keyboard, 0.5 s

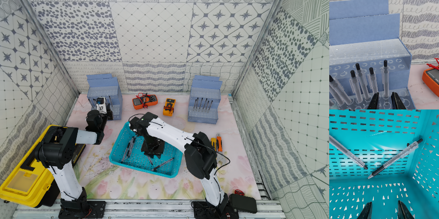R -38 772 330, 13 98 -16, 98 -15 -15, 32. L -340 746 635, -1 13 99, 100 6 0, 18. Camera 888, 0 78 63, 100 -1 0

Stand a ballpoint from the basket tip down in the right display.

R> d13 f1 s6 i3 e17 l3 L> x1
